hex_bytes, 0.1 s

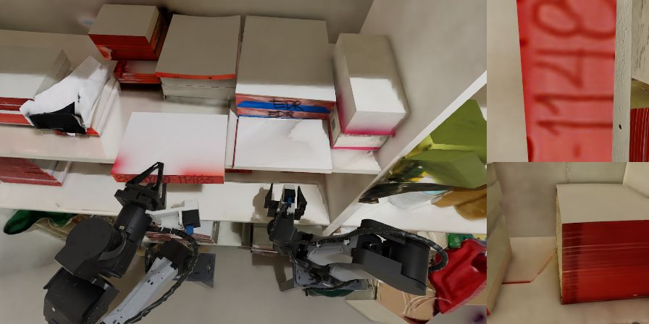R 142 751 319, 12 9 99, 99 -2 -12, 82. L -162 464 232, 27 8 96, -5 100 -7, 33. Camera 887, 1 87 48, 100 -1 0

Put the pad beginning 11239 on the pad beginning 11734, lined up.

8008008008008008001CC8057FF8018058077FCFFF
